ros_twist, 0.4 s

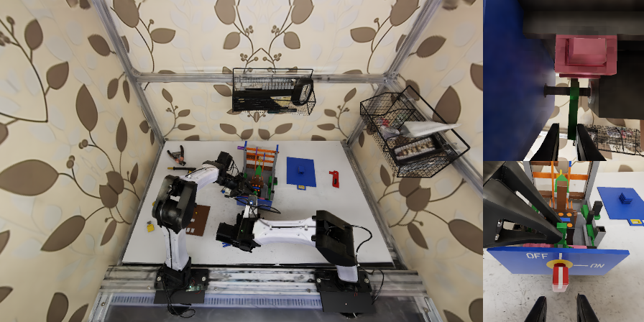R 232 33 117, 84 -17 -51, -18 -98 3, 26. L 318 33 120, -17 -85 -50, 98 -19 -1, 17. Camera -127 70 889, 63 1 -78, 1 -100 -1

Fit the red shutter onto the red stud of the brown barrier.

right_twist: {linear: {x: 0.000, y: 0.000, z: 0.000}, angular: {x: 0.00, y: 0.00, z: 0.00}}
right_gripper: {position: 0.026}
left_twist: {linear: {x: 0.017, y: 0.028, z: 0.028}, angular: {x: -0.02, y: -0.05, z: 0.01}}
left_gripper: {position: 0.017}
